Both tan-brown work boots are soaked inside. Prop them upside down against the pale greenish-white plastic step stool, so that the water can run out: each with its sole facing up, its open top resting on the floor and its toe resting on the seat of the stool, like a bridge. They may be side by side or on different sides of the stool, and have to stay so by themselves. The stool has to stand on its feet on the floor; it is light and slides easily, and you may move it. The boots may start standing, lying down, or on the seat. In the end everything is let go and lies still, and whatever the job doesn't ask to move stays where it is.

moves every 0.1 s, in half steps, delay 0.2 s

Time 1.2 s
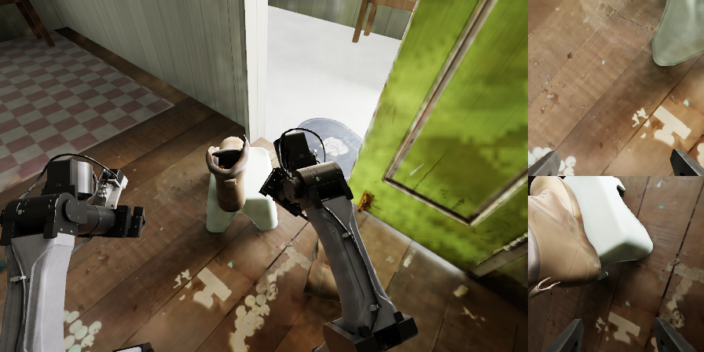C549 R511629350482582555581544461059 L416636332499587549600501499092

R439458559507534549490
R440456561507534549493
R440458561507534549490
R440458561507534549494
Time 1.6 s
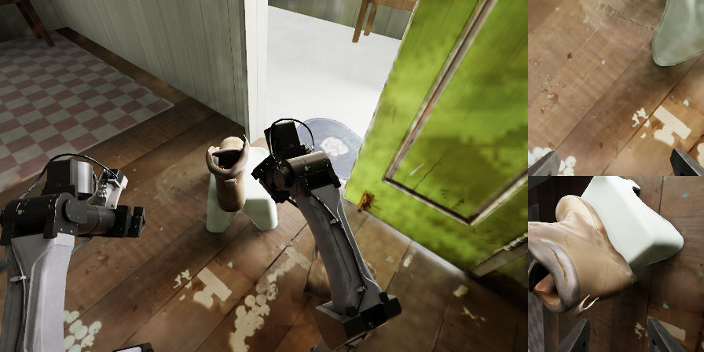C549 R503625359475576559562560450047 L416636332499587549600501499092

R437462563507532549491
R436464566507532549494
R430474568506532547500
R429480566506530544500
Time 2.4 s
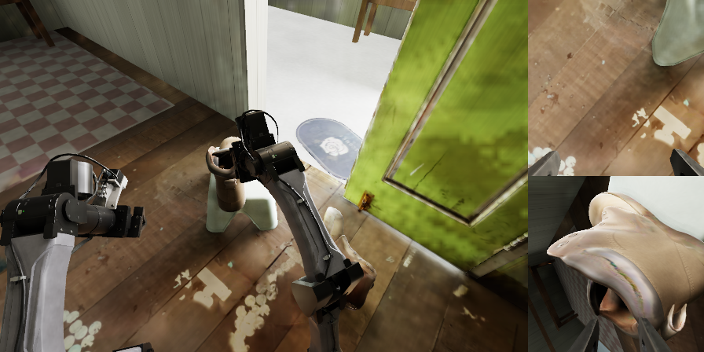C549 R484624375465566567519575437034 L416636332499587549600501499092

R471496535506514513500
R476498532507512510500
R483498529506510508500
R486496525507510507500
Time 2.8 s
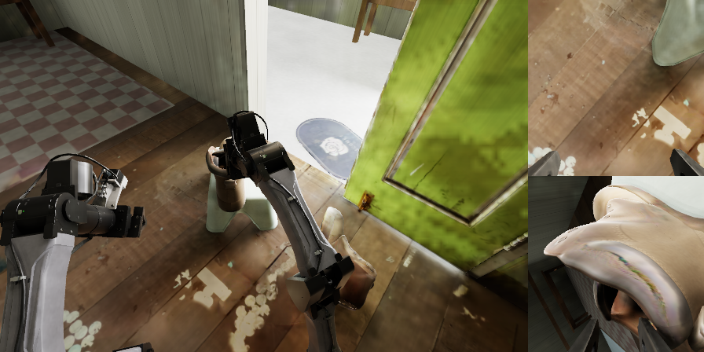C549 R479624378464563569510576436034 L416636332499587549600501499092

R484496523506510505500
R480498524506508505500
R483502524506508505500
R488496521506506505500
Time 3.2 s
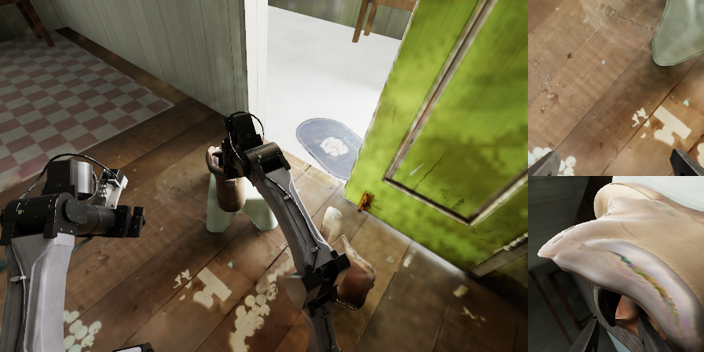C549 R477625380465562570506576436034 L416636332499587549600501499092

R494496516505506504500
R496498515504506502500
R496500515504504499500
R496498515504504499500
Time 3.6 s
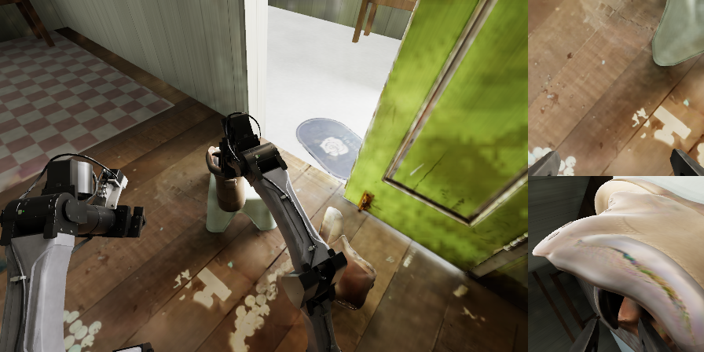C549 R476625381464561571504577436034 L416636332499587549600501499092

R495496513504504499500
R497494509504504499500
R499494506
R501492502
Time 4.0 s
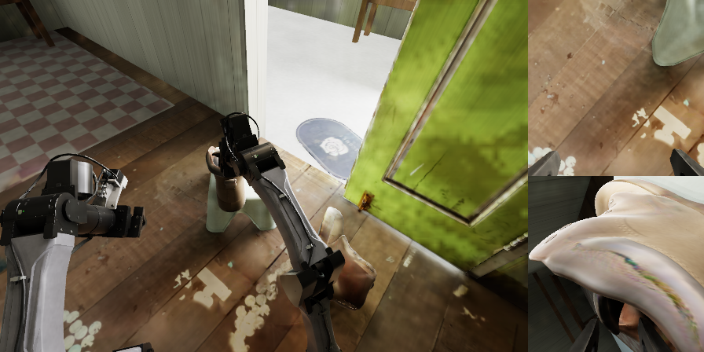C549 R475626382465561571503577436034 L416636332499587549600501499092

R501492502
R500494503
hold
hold
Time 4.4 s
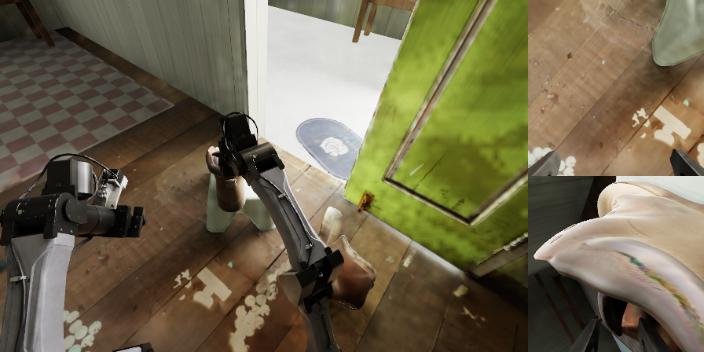C549 R475625383466560573503578437034 L416636332499587549600501499092

hold
hold
hold
hold
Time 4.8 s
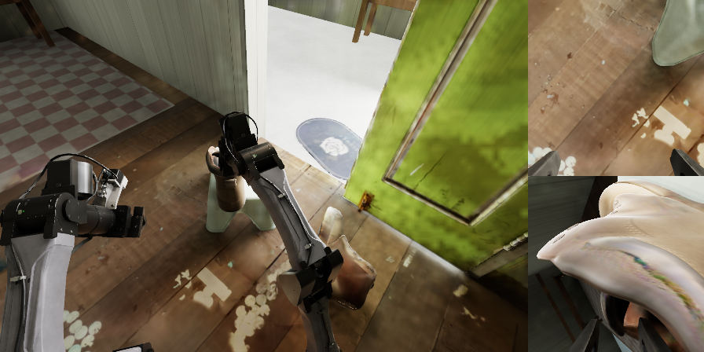C549 R475625383466560573503578437034 L416636332499587549600501499092

R498498504502496496500
R499494508505490489500
R499496508505488487500
R499510506501488484500
R501524502497490482500
R501528502496490483500
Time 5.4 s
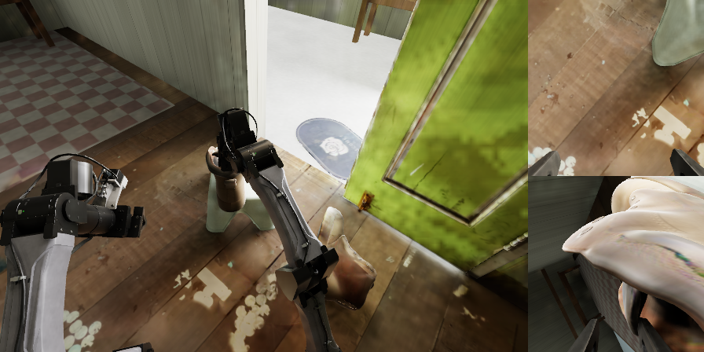C549 R474622386465556575504581442034 L416636332499587549600501499092

R501530502495492486500
R501528502495494489500
R501526502496494491500
R501524502494494492500
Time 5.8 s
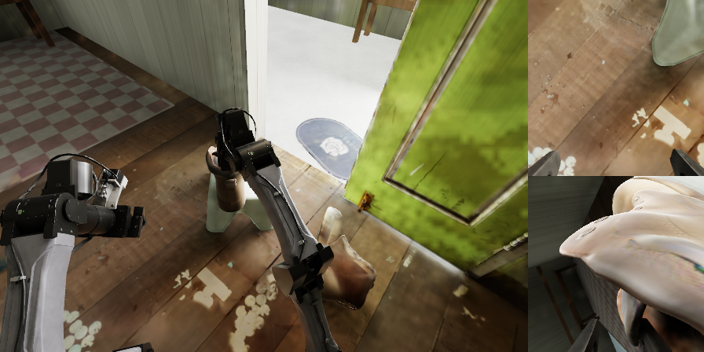C549 R473623387465556575508581443034 L416636332499587549600501499092

R501526504494496492500
R497528507495496493500
R500532503494496492500
R501526502494496492500
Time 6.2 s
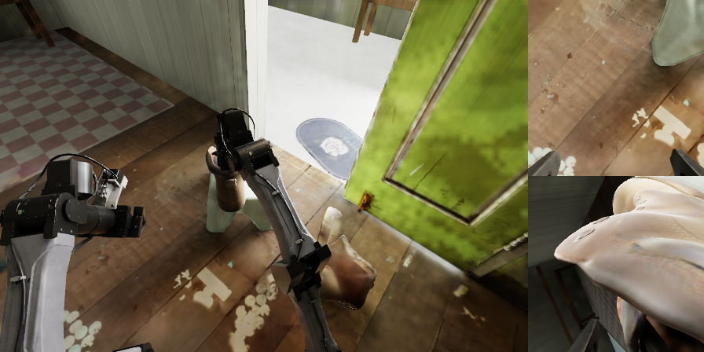C549 R472625389465556575509582443034 L416636332499587549600501499092

R503520500495496493466
R503516500498496494466
R505514497497496492485
R504512495495496496486
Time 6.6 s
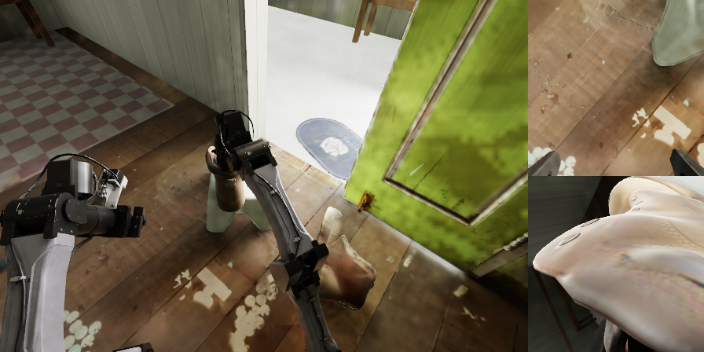C549 R472627390466557574510581442015 L416636332499587549600501499092

R507510493495498496486
R504510492495498496486
R504510492495498496490
R504510492496498498490
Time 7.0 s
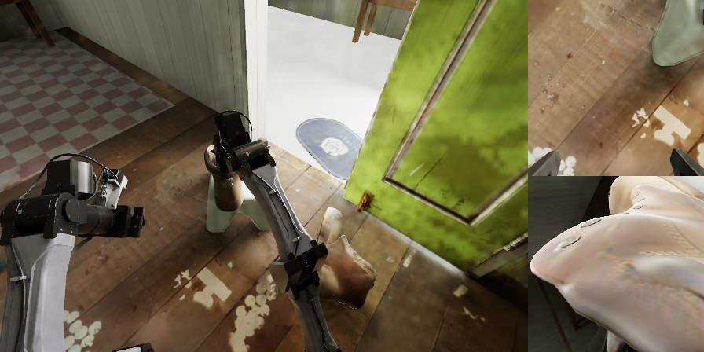C549 R471627390465557574511581443015 L416636332499587549600501499092

R504508492
R504508495
R503502498
R503502498
hold
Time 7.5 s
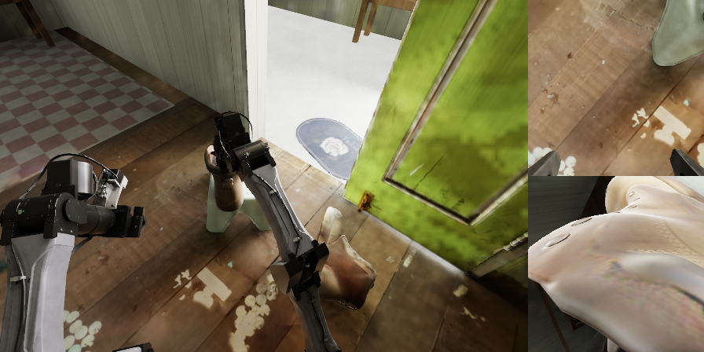C549 R471628389465558573513580442015 L416636332499587549600501499092

hold
hold
hold
R503484500504500502490 L497500500500498500500
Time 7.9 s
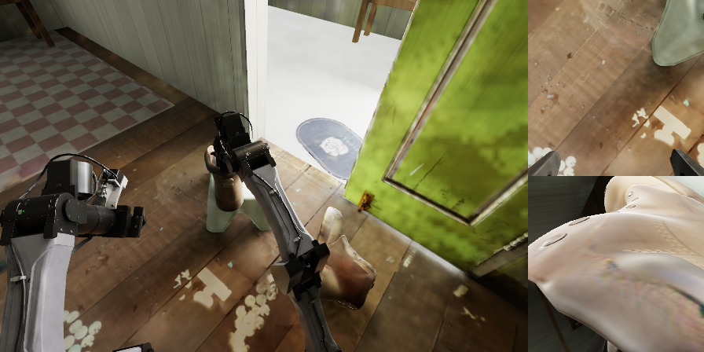C549 R471628389465559573513580442015 L416636332499587549600501499092

R503468500508500504490 L494500499499496498500
R504450499513500508490 L487502499500490497500
R505430497517500510490 L483504500499484496500
R505408494524500513490 L472506498498476494500
R507386493530500515490 L466508497500470493500
R499378488535496515490 L459510497499464491500
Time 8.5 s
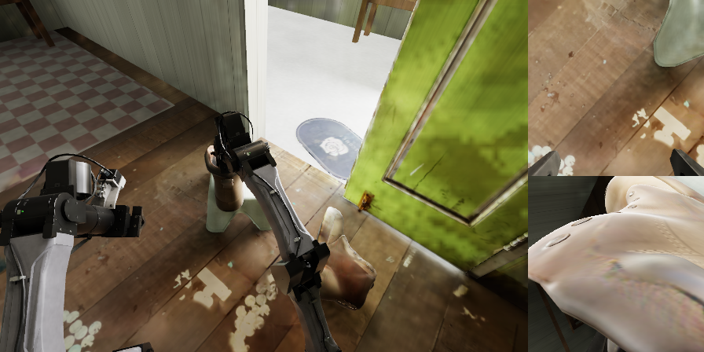C549 R471627389465558573513580442015 L415636332499587548600500503092

R496362481539492517490 L456510496499460491500
R479368466538478510490 L452510497500456490500
R461376451538466505490 L449512497500454490500
R444384437535452505490 L445512494501452487500
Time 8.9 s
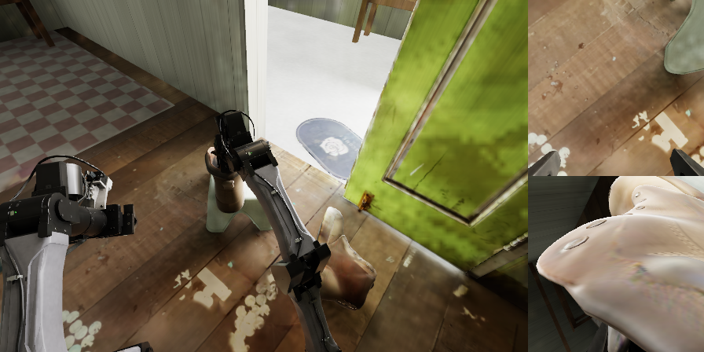C549 R472627388464558573514581443015 L409637331495588547598496519092

R433392428532444507490 L444512493502450489500
R419400422530438511490 L444512490502448489500
R406408417527434515490 L445512487502448489500
R398414413525430519490 L445512487502448489500
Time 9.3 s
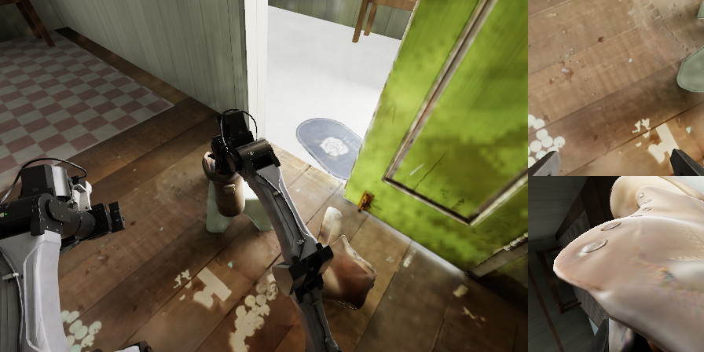C549 R469626384456559568525580446014 L401639329489589545591491541092

R393422409522428521490 L444512486503450491500
R394432408520426522490 L448514485503452491500
R396442407518426522490 L451512485503454491500
R398456410515426521490 L455510485504458492500
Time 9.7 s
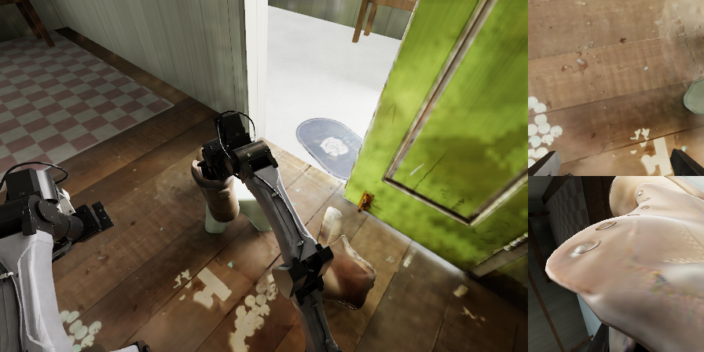C549 R461626377441560555538580454014 L393641326483589542577486562092

R399470412513426522490 L459510487503460493500
R402492415511424519490 L464508486503466493500
R406510424510426518490 L468508488502470496500
R408530427507426514490 L474506491502476496500
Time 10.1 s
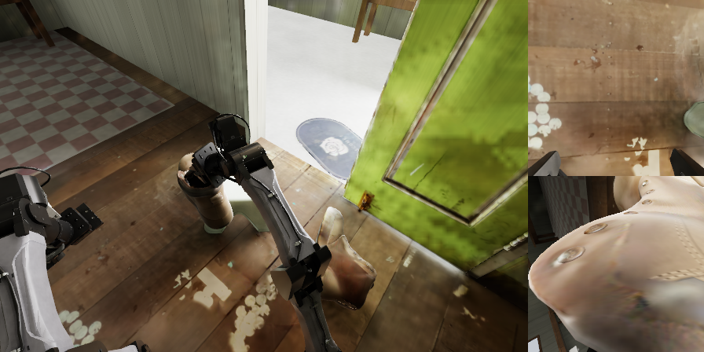C549 R453628369428558538548581466014 L388642324478590539563482576092

R404554425505424514490 L481506494502482499500
R416550439501438512490 L485504496502488499500
R420568441497440509490 L488504496500490500500
R419590439495440506490 L489504498500492500500
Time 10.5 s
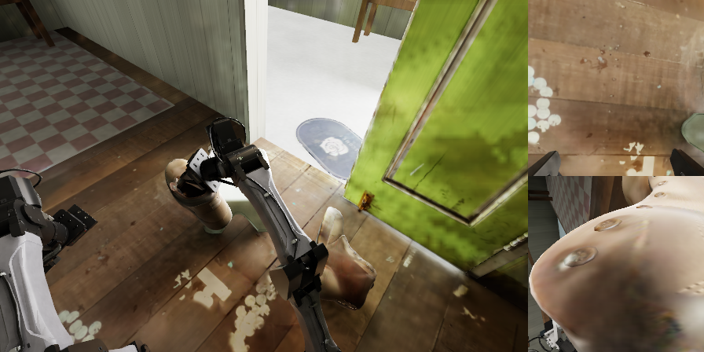C549 R447630363420555523554583486014 L385642322477590538555480581092

R425590445492448503490 L492504499
R426610447491446501490 L492504499
R429626447489448498490 L492504499
R438620456483456497490 L492502499
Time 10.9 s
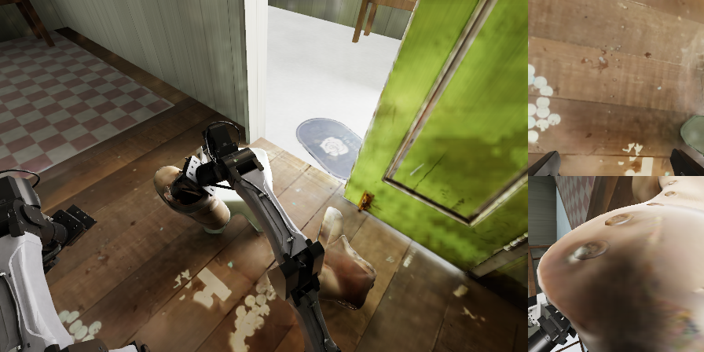C549 R443633359416554512554584504014 L385642322476590537553480582092

R442622462479464495490 L494502499
R448632468475468493490
R453640472474472491490
R460634477472478491490
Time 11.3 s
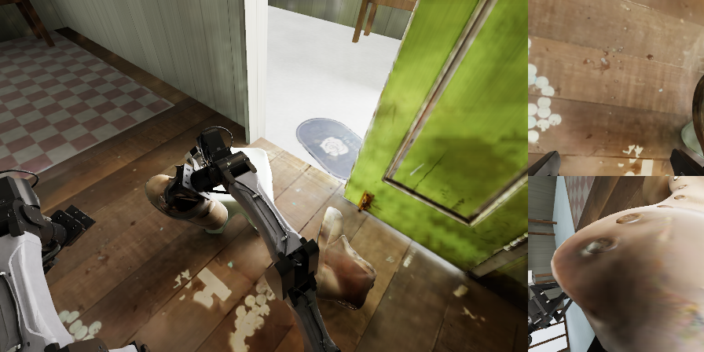C549 R439637355415553503552583520014 L384643322475590537552480583092

R462638480470480489490
R465636481468482488490
R464642484468482488490
R464640484466484487490
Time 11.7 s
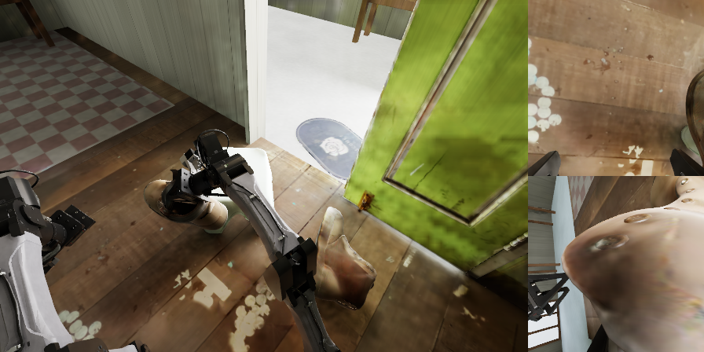C549 R437639353415553500551582527014 L383643322475590537551480583092

R465640485465486488490
R465638485464488486490
R465638485462488487490
R466636487462488487490
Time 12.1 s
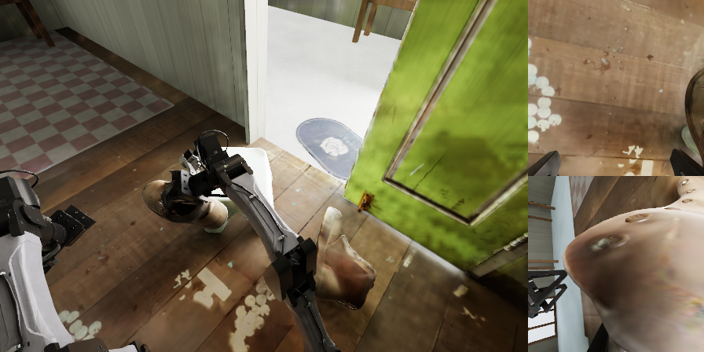C549 R437639353415553499550581530014 L383643322475590537551480583092

R466636487462488487490
R465636488462488487490
R466638487462490487490
R466640487461490486490
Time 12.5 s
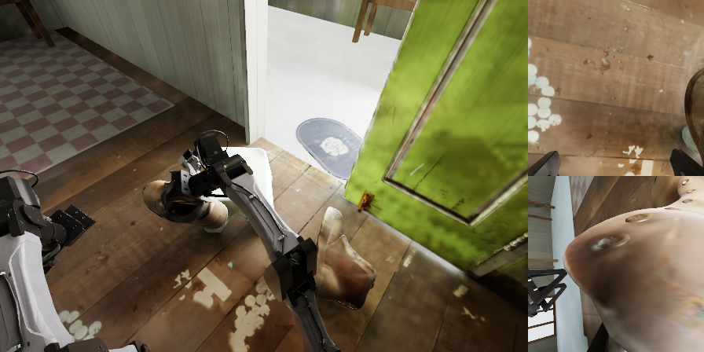C549 R437639353415553499550581531014 L383643322475590537551480583092

R465636488462490487490
R465642488462488487490
R465642488461488486490
R465642488461488486490
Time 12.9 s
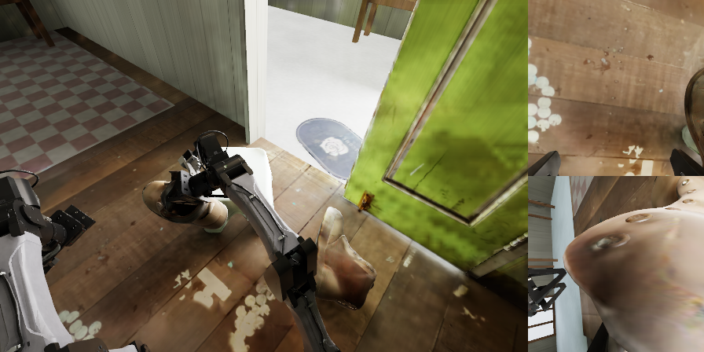C549 R437639353415553498550581531014 L383643322475590537551480583092

R465642488461490486490
R466644487458490485490
R466644487458490485490
R466640487459490487490
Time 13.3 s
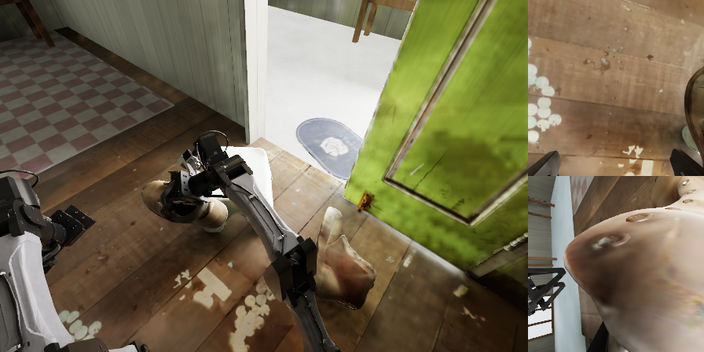C549 R437640353415553498549581533014 L383643322475590537551480583092

R466642487458490485490
R466640487459490487490
R466640487459490487490
R466642487458490485490
R468638488459490487490
R468640488459492487490
R466644487458490485490
R500500500500500500490
hold
R497510500
R486522500
R482524503496496501490
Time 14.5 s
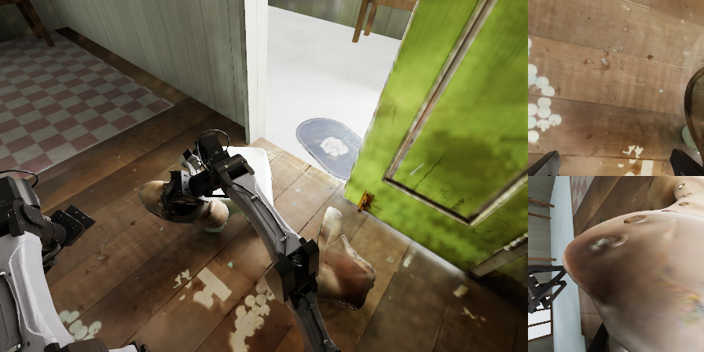C549 R438638352415553499550580533014 L383643322475590537551480583092

R482524503
R481512497
R477498492496496501490
R470488482
R463480475498496504490
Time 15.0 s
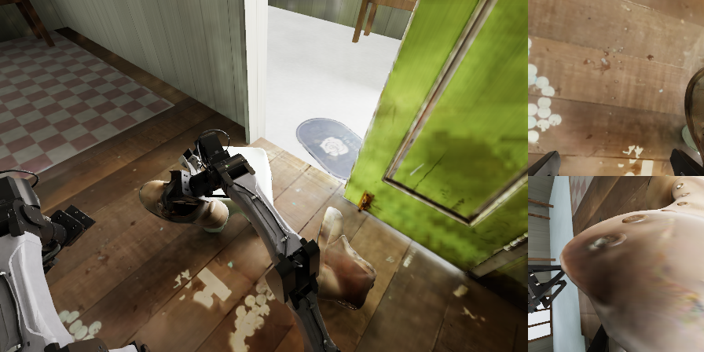C549 R439638351416554499551580532014 L383643322475590537551480583092

R450450464509494513490
R445402456524492524490
R439398462524486534490
R441402471522482543490
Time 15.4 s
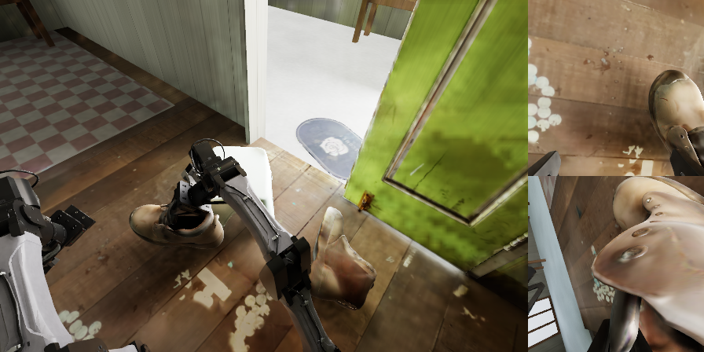C549 R438649347424565492563575519014 L383643322475590537551480583092

R440412481523474550490
R433422484524464556490
R427428483529456563490
R421446484530450567490
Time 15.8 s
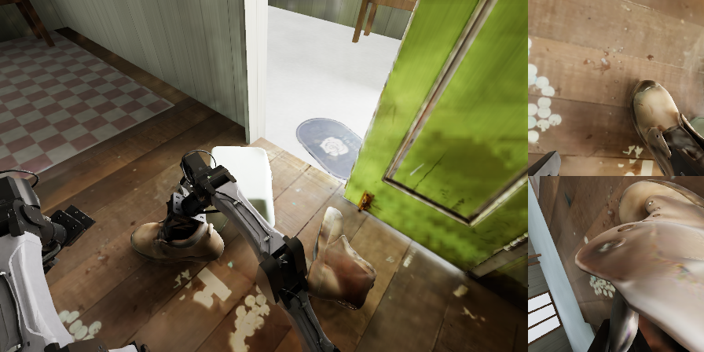C549 R435657342427567485565574515014 L383643322475590537551480583092

R430448490529456560490
R432460489526458555490
R435462487526460555490
R435458484524460556490
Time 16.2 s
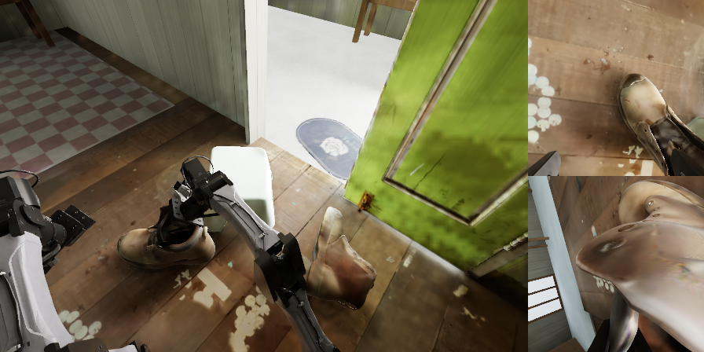C549 R431662341424560477556580523014 L383643322475590537551480583092

R441446485523464554490
R443454484520468550490
R447462483518470546490
R450466484517472542490
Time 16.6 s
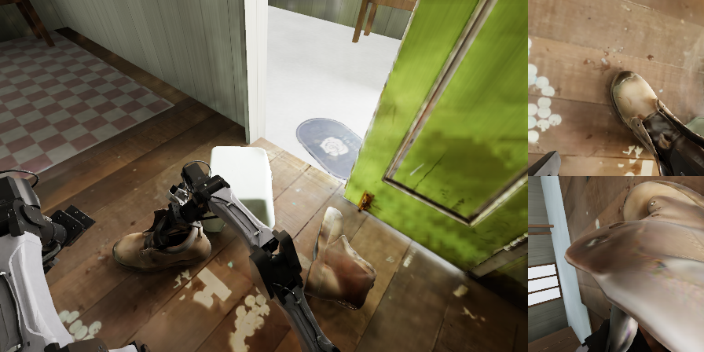C549 R428665340422555471547583529014 L383643322475590537551480583092

R451472483516474540490
R453476484513476537490
R454480483512476535490
R456482482513478532490
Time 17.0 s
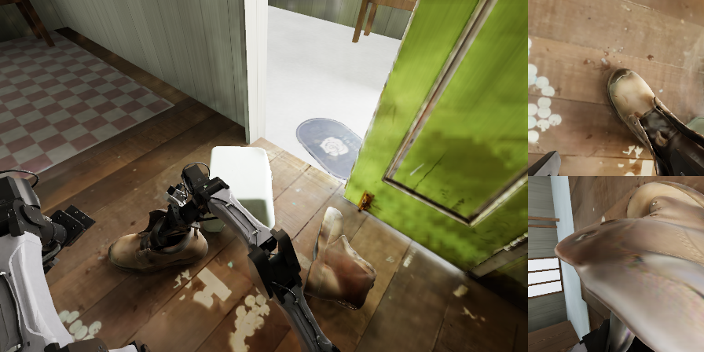C549 R427666340420551468541585533014 L383643322475590537551480583092

R456488482513478532490
R457486484512478531490
R459484483512480528490
R460482484511482526490
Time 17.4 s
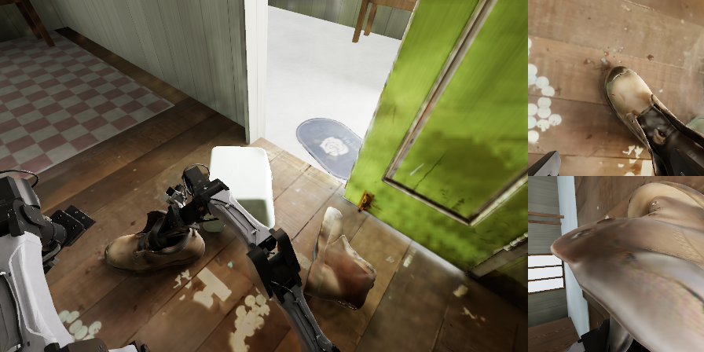C549 R426667340419548466537586534014 L383643322475590537551480583092

R460480484511482526490
R460480484511482526490
R460480484511482526490
R463480485510484525490
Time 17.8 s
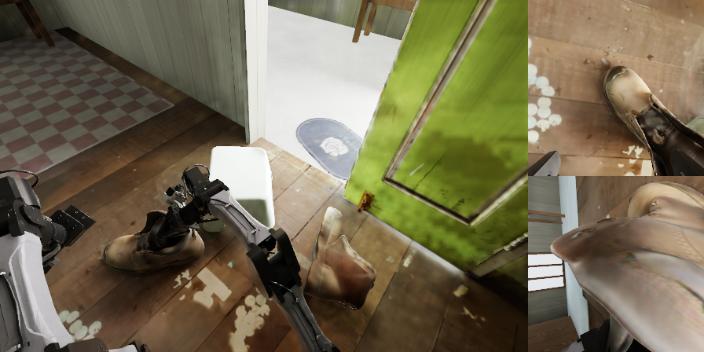C549 R426667340419547466536587535014 L383643322475590537551480583092

R469480487509488520490
R476480490509490516490
R486482498507494510490
R494482502505498507490
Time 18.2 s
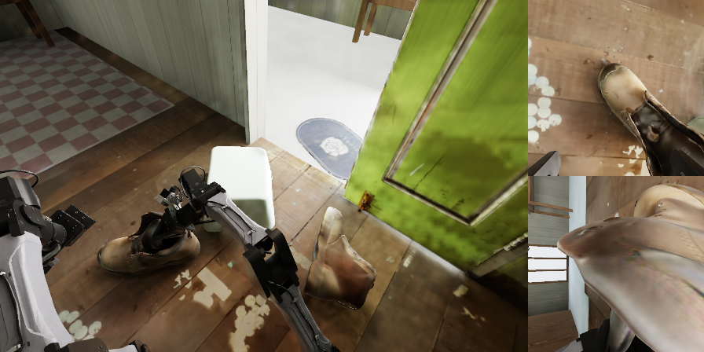C549 R422667338418542462528588538014 L383643322475590537551480583092

R498484504503500505490
R501484504
R501486504
R501486504
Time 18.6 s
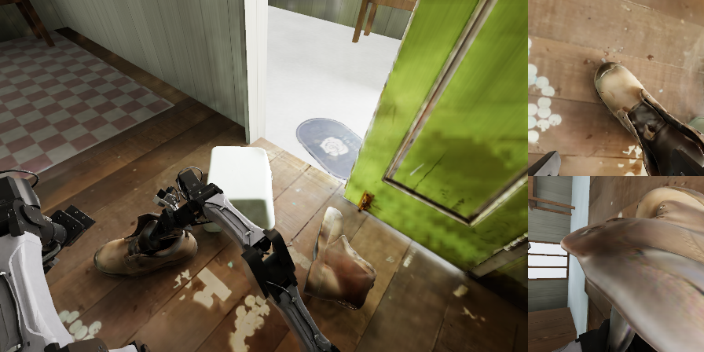C549 R421667337418541461525588540014 L383643322475590537551480583092

R500486503
R500486503
R500486503
R500486503
R501486502
R501488502
R501488502
R502488503
R501488502
R501488502
R501488502
R498510501
R496530498502498503490
R492550496
R494568495
R502572479510500498490
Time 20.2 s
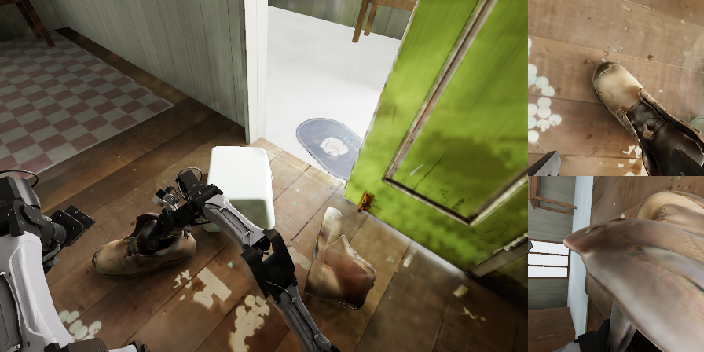C549 R420667338417539461522589541014 L383643322475590537551480583092

R508576465519502496490
R512576450531504495490
R512574443537506494490
R512576440540508494490
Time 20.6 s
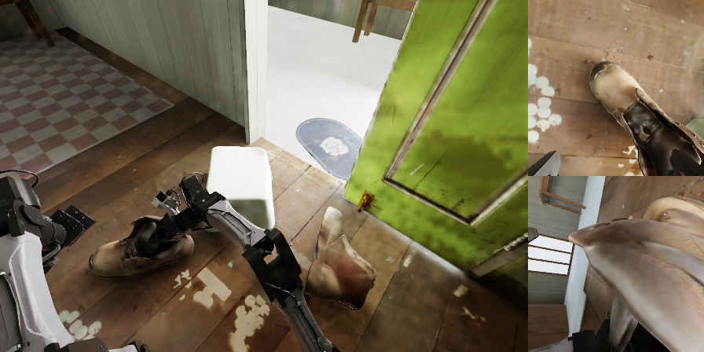C549 R421668335414534462513587548014 L383643322475590537551480583092

R512576440543508495490
R510580442543510495490
R510580444544510496490
R512582448544512496490
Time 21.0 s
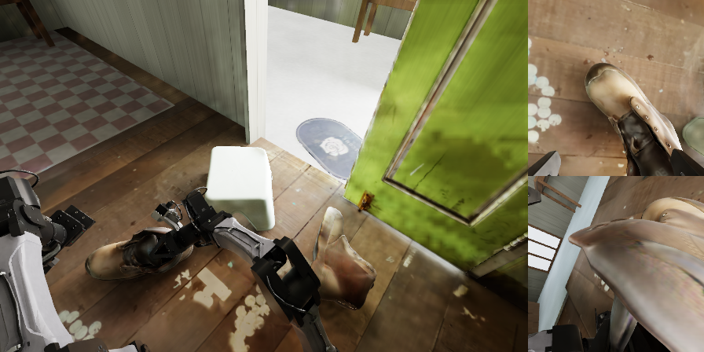C549 R424669325412535469507575565014 L383643322475590537551480583092

R515584451544512496490
R517586454543514495490
R518586456543514495490
R520590459544514494490
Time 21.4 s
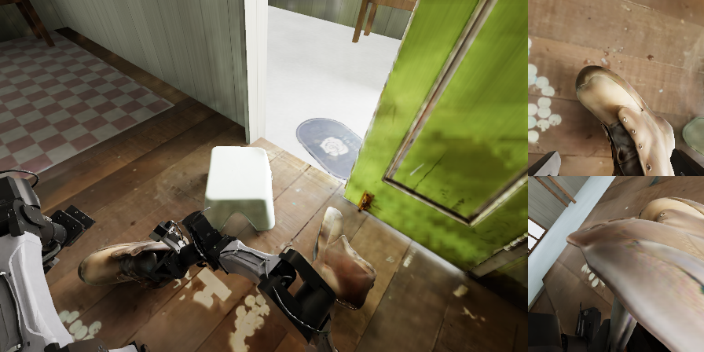C549 R426673314409534476501558581013 L383643322475590537551480583092

R520592462543516492490
R519596465543516492490
R522600468543518492490
R525602473543518492490
